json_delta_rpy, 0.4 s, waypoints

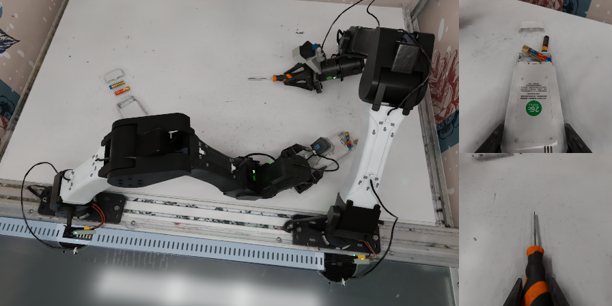R 423 -176 12, -5 91 -42, 100 6 2, 24. L 178 -255 12, 56 -70 -43, -78 -62 -1, 55. Camera -114 -67 719, 38 4 -93, 11 -99 0

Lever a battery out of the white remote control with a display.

{"right": {"position": {"x": 0.7, "y": 0.7, "z": 1.0}, "rotation": {"roll": 1.3, "pitch": 2.5, "yaw": -0.4}, "grip": 0.13}, "left": {"position": {"x": 0.1, "y": 0.1, "z": 0.0}, "rotation": {"roll": 0.1, "pitch": 0.0, "yaw": 0.0}, "grip": 0.47}}
